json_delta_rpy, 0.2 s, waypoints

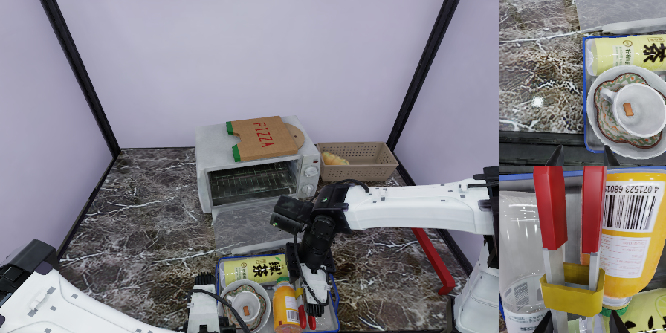R 135 -94 70, -10 13 -99, 6 99 13, 41. L 29 102 119, 70 3 -71, 5 -100 1, 31. Camera -159 22 684, 75 0 -66, -2 -100 -2

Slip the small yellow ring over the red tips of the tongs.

{"right": {"position": {"x": 1.2, "y": -1.0, "z": -1.4}, "rotation": {"roll": -0.1, "pitch": -0.4, "yaw": -0.1}, "grip": 0.44}, "left": {"position": {"x": 0.0, "y": 0.0, "z": -0.2}, "grip": 0.31}}
